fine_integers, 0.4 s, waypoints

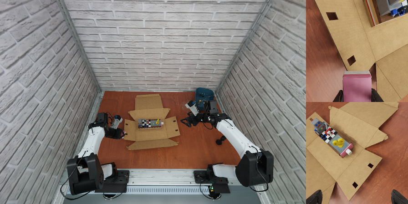R 320 -164 194, 42 63 -66, 71 -68 -20, 89. L 237 273 104, 28 -38 -88, -28 -91 31, 30. Camera -124 64 901, 63 -1 -78, 0 -100 1
31980,-16351,19430,-23282,-8723,-9197,8873,23719,27315,10403,27234,-3202,4652,2977

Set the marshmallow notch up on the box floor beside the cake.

32872,-10002,20704,-18537,-11511,-10464,8472,24710,20139,14154,23361,-887,4249,2610
